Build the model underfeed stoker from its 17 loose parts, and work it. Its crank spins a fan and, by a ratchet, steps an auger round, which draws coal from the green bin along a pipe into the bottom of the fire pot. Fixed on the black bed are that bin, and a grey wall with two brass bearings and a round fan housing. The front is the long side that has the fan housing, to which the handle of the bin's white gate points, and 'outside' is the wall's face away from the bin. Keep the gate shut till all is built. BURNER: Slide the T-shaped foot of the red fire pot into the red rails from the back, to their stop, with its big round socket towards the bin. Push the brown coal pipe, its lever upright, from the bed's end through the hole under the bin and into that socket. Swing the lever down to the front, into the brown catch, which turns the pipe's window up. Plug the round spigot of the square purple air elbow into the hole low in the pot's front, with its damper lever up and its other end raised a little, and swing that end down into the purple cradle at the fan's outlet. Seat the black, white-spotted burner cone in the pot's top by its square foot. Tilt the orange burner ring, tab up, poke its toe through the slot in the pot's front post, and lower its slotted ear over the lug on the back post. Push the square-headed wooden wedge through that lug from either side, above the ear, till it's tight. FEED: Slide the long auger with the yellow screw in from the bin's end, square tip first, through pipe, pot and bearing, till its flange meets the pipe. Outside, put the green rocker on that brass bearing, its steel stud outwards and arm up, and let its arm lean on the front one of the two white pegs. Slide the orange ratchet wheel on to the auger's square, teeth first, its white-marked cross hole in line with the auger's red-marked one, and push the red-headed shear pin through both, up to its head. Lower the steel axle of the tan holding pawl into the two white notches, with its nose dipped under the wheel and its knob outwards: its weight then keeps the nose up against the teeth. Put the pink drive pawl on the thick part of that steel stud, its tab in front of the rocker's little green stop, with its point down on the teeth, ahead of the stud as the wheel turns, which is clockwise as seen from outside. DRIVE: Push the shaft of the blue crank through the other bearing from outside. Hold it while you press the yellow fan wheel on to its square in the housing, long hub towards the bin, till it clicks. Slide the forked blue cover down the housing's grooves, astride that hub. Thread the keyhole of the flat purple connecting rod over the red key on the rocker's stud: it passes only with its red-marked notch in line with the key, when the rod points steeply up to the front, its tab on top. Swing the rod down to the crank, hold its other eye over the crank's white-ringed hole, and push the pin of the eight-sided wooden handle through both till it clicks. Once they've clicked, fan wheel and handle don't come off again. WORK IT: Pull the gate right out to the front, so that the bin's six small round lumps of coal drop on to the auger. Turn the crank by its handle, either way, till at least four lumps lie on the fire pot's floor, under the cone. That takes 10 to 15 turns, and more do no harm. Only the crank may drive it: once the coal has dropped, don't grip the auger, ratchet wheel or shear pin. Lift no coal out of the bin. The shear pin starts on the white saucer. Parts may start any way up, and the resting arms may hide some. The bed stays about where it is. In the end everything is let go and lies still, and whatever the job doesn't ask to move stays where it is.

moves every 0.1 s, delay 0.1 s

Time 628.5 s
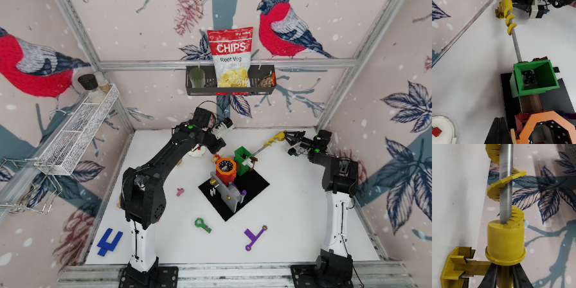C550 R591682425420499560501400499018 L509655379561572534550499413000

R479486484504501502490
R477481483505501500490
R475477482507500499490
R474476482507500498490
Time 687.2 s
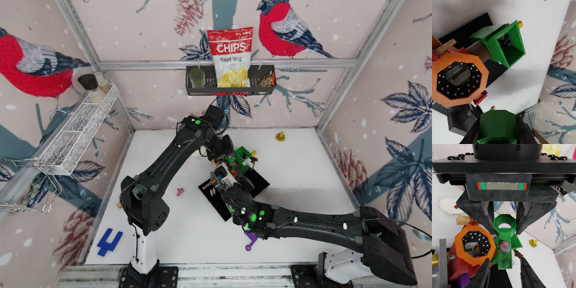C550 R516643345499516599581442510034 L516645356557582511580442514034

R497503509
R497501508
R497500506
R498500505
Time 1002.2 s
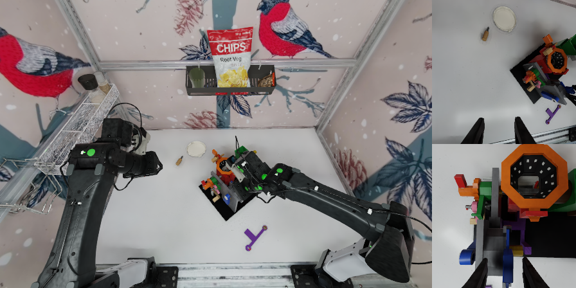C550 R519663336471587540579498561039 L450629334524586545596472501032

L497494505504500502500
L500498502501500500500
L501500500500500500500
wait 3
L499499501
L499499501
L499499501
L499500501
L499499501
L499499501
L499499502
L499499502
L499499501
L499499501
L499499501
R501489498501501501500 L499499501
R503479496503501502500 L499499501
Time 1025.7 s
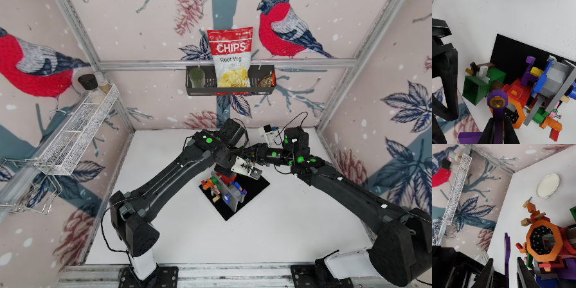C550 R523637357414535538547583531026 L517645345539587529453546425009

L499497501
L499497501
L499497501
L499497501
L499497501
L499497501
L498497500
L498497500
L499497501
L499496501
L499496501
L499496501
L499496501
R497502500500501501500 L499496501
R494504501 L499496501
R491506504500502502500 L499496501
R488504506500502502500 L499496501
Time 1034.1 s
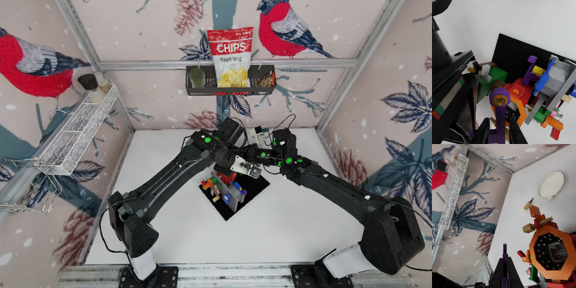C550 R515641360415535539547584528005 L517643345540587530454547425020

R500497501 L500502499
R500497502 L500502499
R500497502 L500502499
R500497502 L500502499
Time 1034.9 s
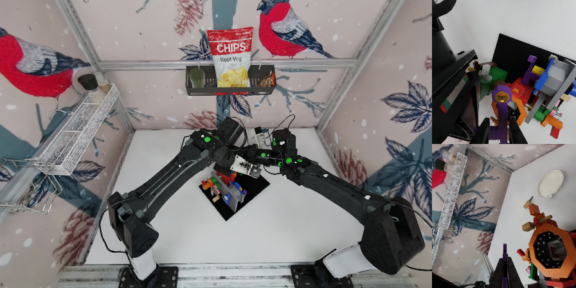C550 R515641359415535538547584528005 L517643345540587530454547425020

R500497502 L500504500
R500498501 L500504501
L500504501
L500504501
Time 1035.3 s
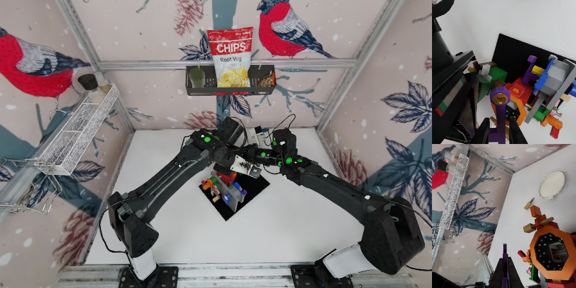C550 R515641360414534539546584529005 L517643345540587530454547425020

L501504500
L501504500
L501504500
L500504501
L497493499501500499500
L493481496502500498500
L488469492503500497500
L484458489503500496500
L483465498499495496500
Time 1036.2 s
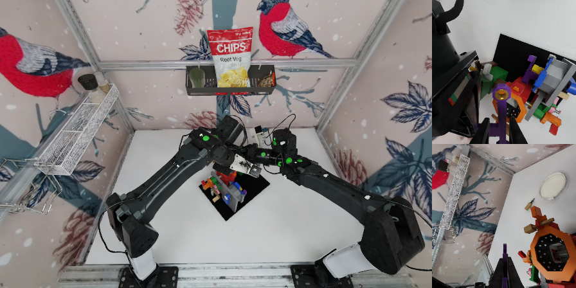C550 R515640360414534539546584529005 L515638344541586531454549426020

L484477509495491496500
L480491521492485496500
L477503529489482496500
L482511523490485497500
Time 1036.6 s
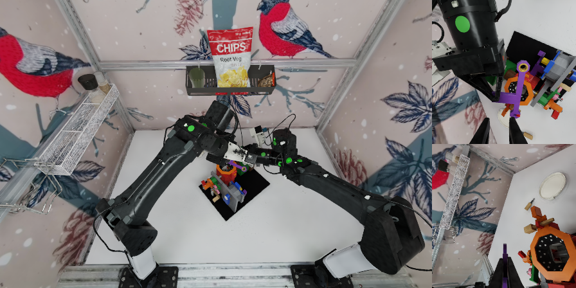C550 R515640360414534539546584529005 L510627348543583536465552422020

L478504518493485494506
L474496513495484492506
L475493512497485491500
L469491514498482490500
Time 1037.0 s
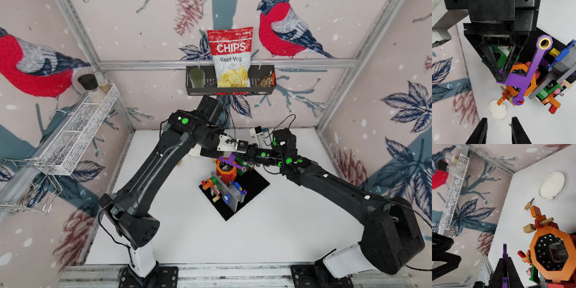C550 R515641360414534539546584529005 L501629356538584538482547414026

L467491515499481489500
L474493513499484490500
L472495515499483490505
L471496516499482489505
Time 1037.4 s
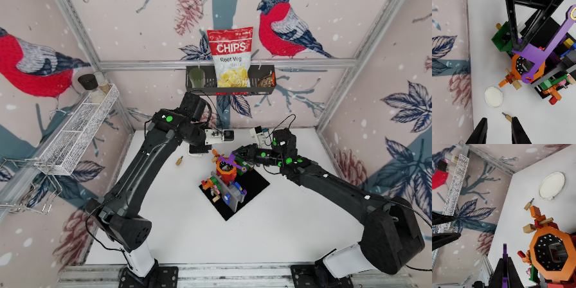C550 R515641360414534539546584529005 L492628359537582543499547411027

L475497513499485491500
L471495516500483490500
L470494517500483489500
L474495514500485490500
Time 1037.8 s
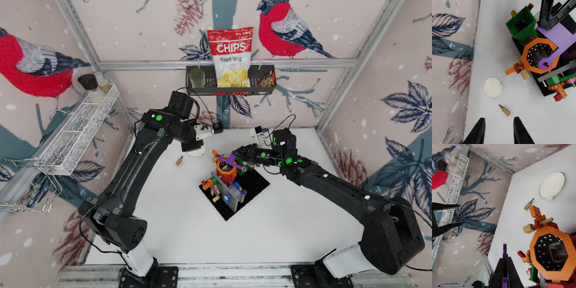C550 R515641360414534539546584529005 L482629364534581548520543412030

L470495515501484490506
L470495516501483490506
L474494513501485490500
L472498518500484491500
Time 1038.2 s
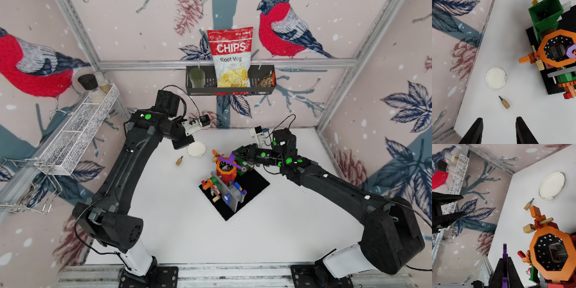C550 R515641360414534539546584529005 L473629369530580552536541416035

L473505520499484490500
L473509521498485491500
L468512522499483490505
L466514523499482489505
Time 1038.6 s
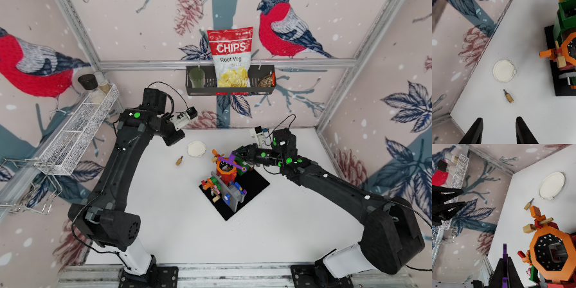C550 R515641360414534539546584529005 L464628373527578557552538424036

L472514520499484490500
L470515518502483489500
L470520516504482488500
L476517511503486490500
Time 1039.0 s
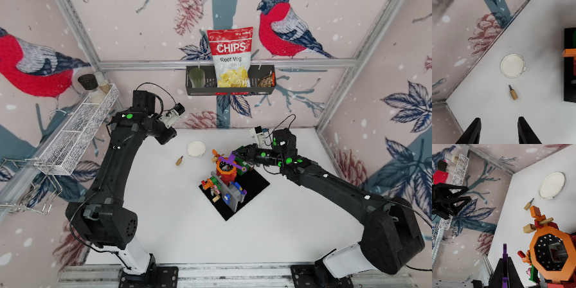C550 R515641360414534539546584529005 L452635378522578559570530435040

L482514509506488490505
L489512508509489489505
L490524505508489488500
L492530505507489488500
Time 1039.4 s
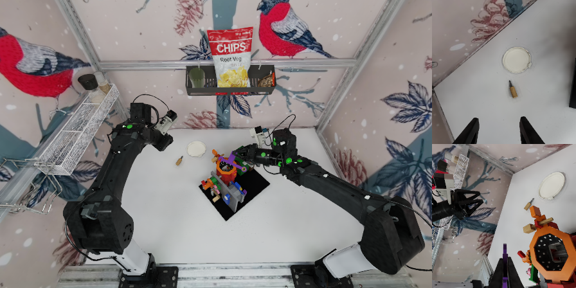C550 R515641360414534539546584529005 L448644378521577561579524443044

L495530506508490489500
L498528505509490489500
L498513506510493491500
L498512506510493491506
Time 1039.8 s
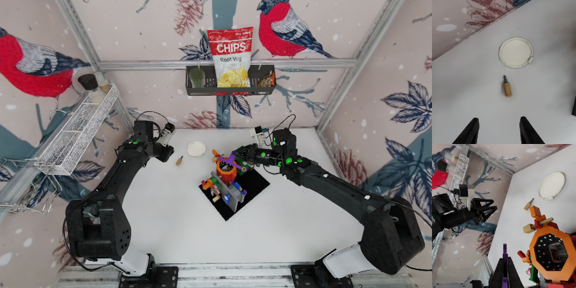C550 R515641360414534539546584529005 L447659376521576561586516451044

L498515506511492490506
L499526502509492489500
L499518503508493491500
L498517505508493491500
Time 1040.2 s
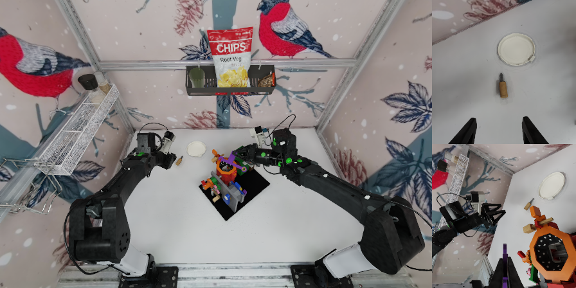C550 R515641360414534539546584529005 L447671374522573564591509459049

L498520507508493491500
L498533503506493490500
L498530502504494492500
L501533505503495492500
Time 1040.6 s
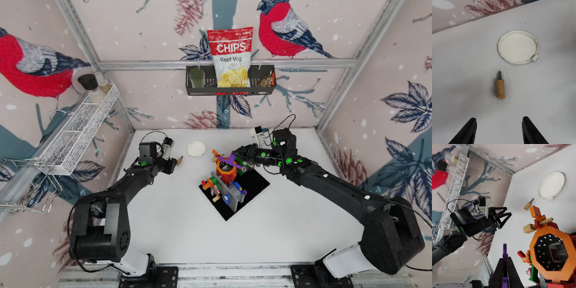C550 R515641360414534539546584529005 L447678374523570568593504464049

L503533509503496493500
L504535509502496493500
L504524513503497496500
L504507518506498497500
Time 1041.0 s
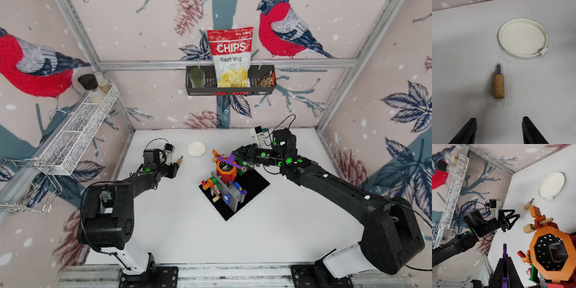C550 R515641360414534539546584529005 L447689376524569568595498469049

R497495497501500497495 L502496517507498499500
R493491493502499494495 L502493514507499499500
R483490487500497488495 L500499506504499501500
R476486483500497483495 L498507499500499502500
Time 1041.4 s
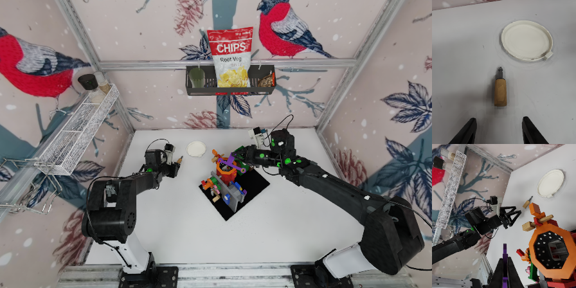C550 R513641358415537538549582529005 L448690379524567570595497470049

R471489479499496478495 L498509498
R471502476498495474495 L498509498
R473518477496495470495 L498509498
R476530478495495467495 L499509498
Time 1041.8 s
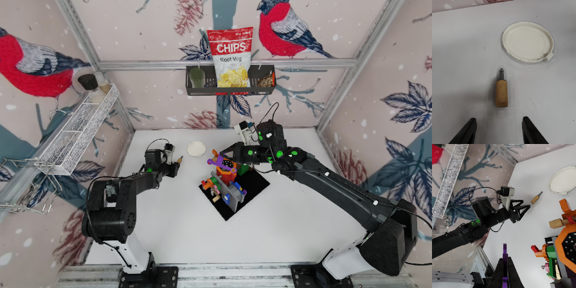C550 R500631350420550533559571538005 L447690379523567571596498471049

R479534478496495466495 L499509498
R482532478497494467495 L499508498
R486533479499493468495 L499508498
R488535481500492468495 L499508498
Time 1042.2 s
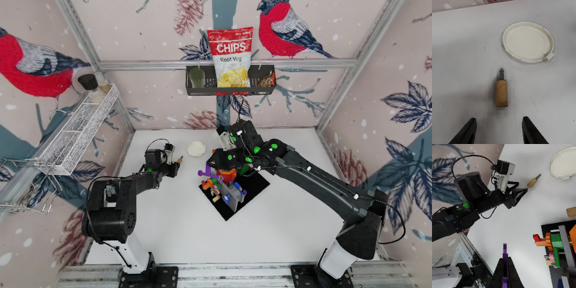C550 R490635343431567527571556543005 L447690379523567571596498471049

R493542484501492468495 L499508498
R496546486502492467495 L499508498
R502550489503493467495 L499508498
R506551492504493467495 L500506498
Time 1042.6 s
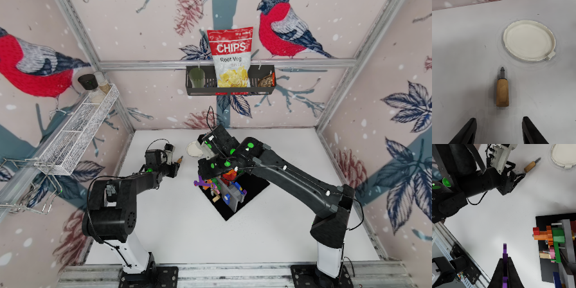C550 R483643338448582523578535552005 L447691379522568570596498471049

R511551496504493468495 L500503498
R514550499504493468495
R517544503504493471495
R519538504504494474495
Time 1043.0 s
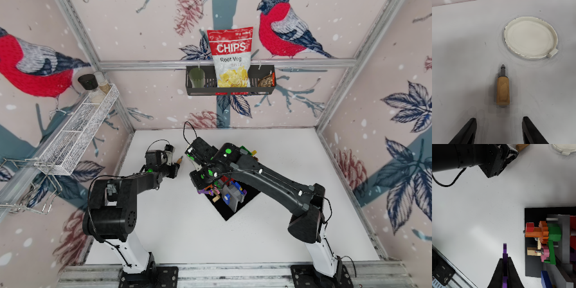C550 R482656336469592524580511559005 L447692378522568570596498471049

R523519506504496482495
R524503508503498489495
R522494509503500494495
R520493507502500496495
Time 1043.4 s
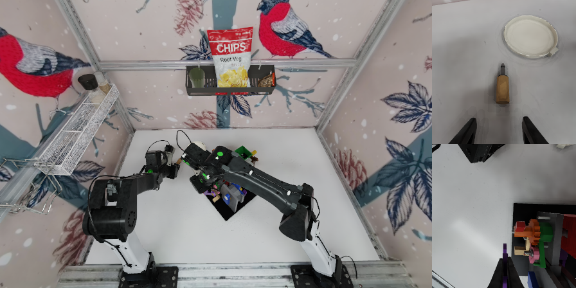C550 R485662338480594527577498563005 L447692378522568570596498471049

R520493506501501497495
R518492506
R514492506
R511493504
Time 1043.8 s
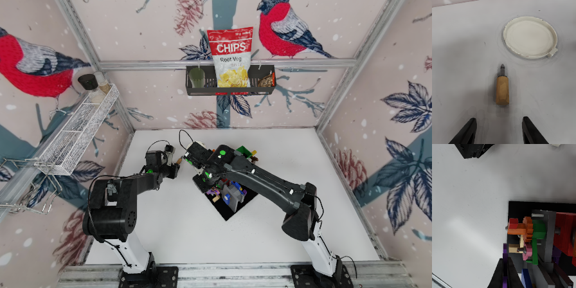C550 R488662339482595527577497564005 L447692378522568570596499471049

R508497503
R507500502499501498495
R506502501
R505504501498502498495
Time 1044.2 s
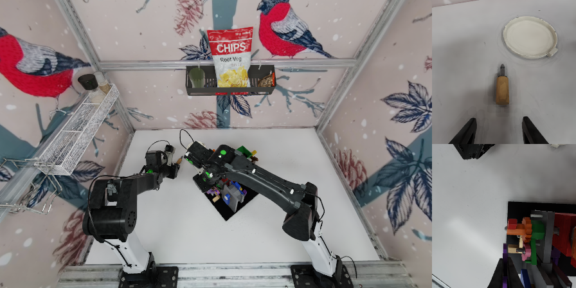C550 R488662339481594527577497564005 L447692378522568570596499471049

R504507500498502497495
R503509500497502497495
R503509500497502497495
R504508501497502497495
R504508501497502497495
R504508501497502497495
R504509501497502497495
R504509501497502497495
R504509500497502497495
R504508499497501497495
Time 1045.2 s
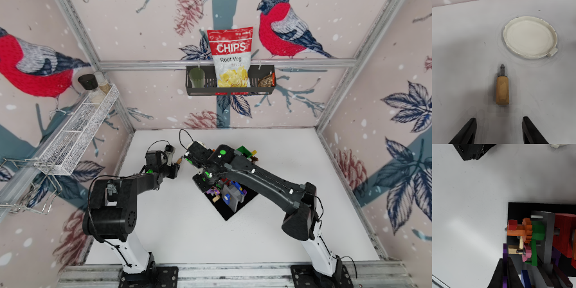C550 R487662339482594527577497564005 L447692378522568570596499471049

R504507499498501497495
R504507499498501497495
R504507499498501497495
R504507500498501497495
R505507500498502497495
R504507500498501497495
R504506500498501498495
R503505500498501498495
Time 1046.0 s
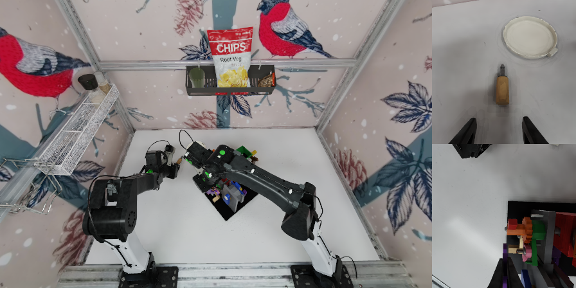C550 R488663339482595527577497563005 L447692378522568570596499471049

R503505500
R503505500
R503505500
R503505500
R503505500
R503504500
R502503500
R502502500
R502503500
R502503500
R502503500
R502503500
R502503500
R502503500
R502503500
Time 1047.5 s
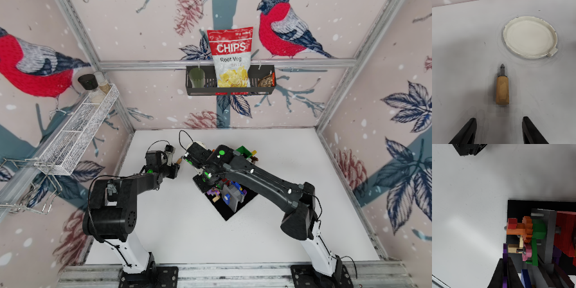C550 R488663338483595526577496563005 L447692378522568570596499471049

R502502500
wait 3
L502500505502500499500
L504499511503500499500
L506504516
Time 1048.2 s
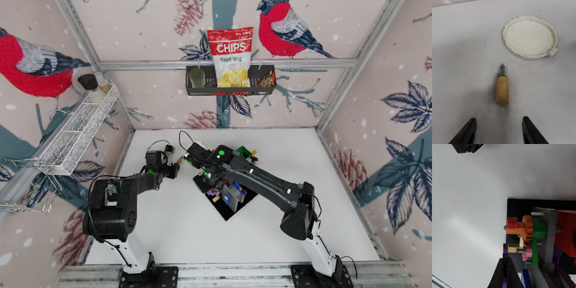C550 R488664339484595525578496563005 L447692378522568570596499471049

L506509519
L504511519
L503509519
L502505519503498499500
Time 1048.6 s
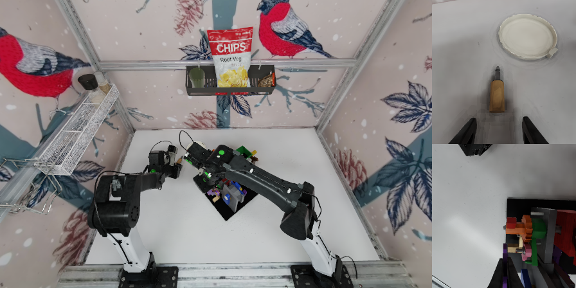C550 R488664339484595525578496563005 L449695380523568570595499469049

L502504519503498499500
L501502516502498499500
L501502514502498499500
L501502513
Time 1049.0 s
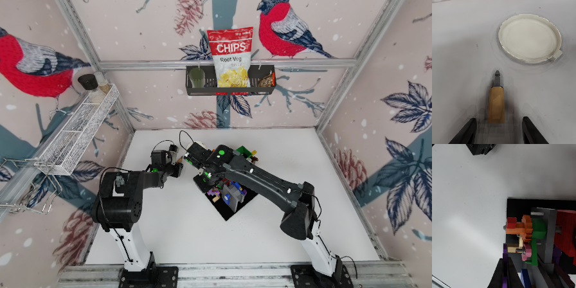C550 R488664339484595525578496563005 L450696383523567570595499470049

L500503511
L500503510
L499503507
L499504505500499499500
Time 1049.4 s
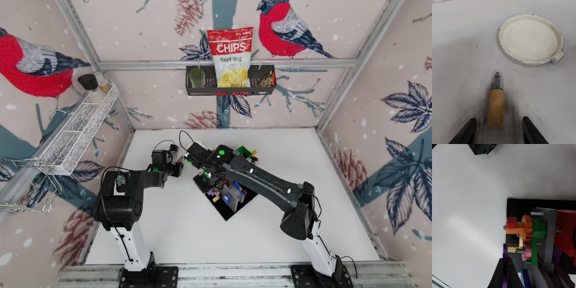C550 R488664339484595525578496563005 L450697384523567570595499470049

L498506504
L498506503
L498506503
L498506503
L498506503
L498507503
L499506504
L499503504
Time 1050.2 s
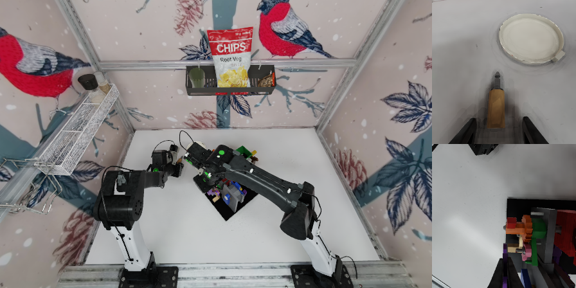C550 R488664339484595525578496563005 L450698384523568570595499470049

L499500504
L499498504
L499498504
L499499504
L500499504
L500499504
L499499504
L499499504
L499499504
L499499504
L499499504
L499499504
L500499504
L499499504
L500498506
L500497508
L500497508
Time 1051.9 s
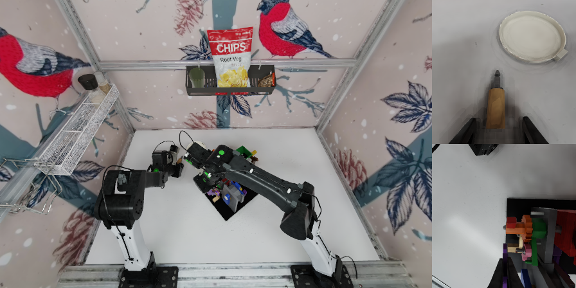C550 R489664339484596525578496563005 L450699384523568570595499470049

L499497507
L499500502
L499502498
L500502498
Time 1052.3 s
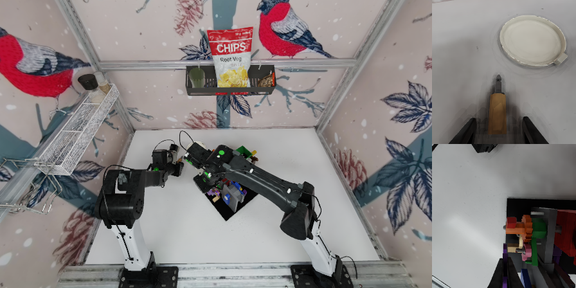C550 R489664339484596525578496563005 L450698385523567571596499471049

L500502498
L500502498
L499502499
L499502498
L500502498
L500502498
L500502499
L500502499
L500502499
L500502499
L500502499
L500502499
L500502499
L500502499
L500502499
hold
hold
L499501499
L498502499
L498501499
L499501500
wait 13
L500500500500500501460
L500499500500500501460
